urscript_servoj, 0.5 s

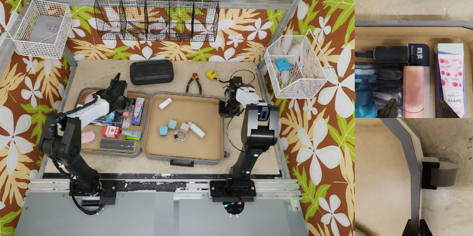R joints -3 107 73 -52 -9 3, 354 -294 52, 7 15 -99, -8 -98 -15, 9. L joints -16 98 60 -23 -5 -10, 396 203 78, 50 -6 -86, -9 -100 1, 46. Camera -150 -43 958, 47 -2 -88, 0 -100 2
servoj([-0.0495, 1.8685, 1.2814, -0.9040, -0.1602, 0.0523]) # right
rq_move(230) # right
servoj([-0.2875, 1.7032, 1.0559, -0.3930, -0.0867, -0.1779]) # left
rq_move(125) # left

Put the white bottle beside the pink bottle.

rq_move(242) # right
servoj([-0.4895, 1.6672, 1.1834, -0.6249, -0.1014, -0.5709]) # left
rq_move(126) # left
